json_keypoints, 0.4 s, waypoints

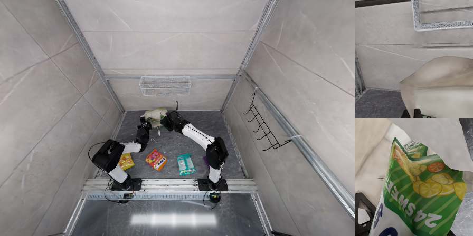R 388 53 233, 53 58 -62, -20 -62 -76, 56. L 436 216 231, 98 20 8, 21 -98 -7, 3. Camera -118 -56 906, 64 0 -77, 0 -100 0
{"right": {"points": [324.5, -16.2, 307.0, 395.7, 77.0, 261.3, 380.7, 29.7, 204.2]}, "left": {"points": [318.4, 191.2, 221.5, 437.9, 204.4, 230.7, 433.1, 226.7, 232.2]}}

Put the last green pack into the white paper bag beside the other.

{"right": {"points": [350.1, -5.1, 296.1, 420.6, 95.4, 259.1, 405.2, 40.0, 189.5]}, "left": {"points": [318.2, 191.1, 221.2, 437.4, 205.9, 230.2, 433.2, 225.4, 231.5]}}
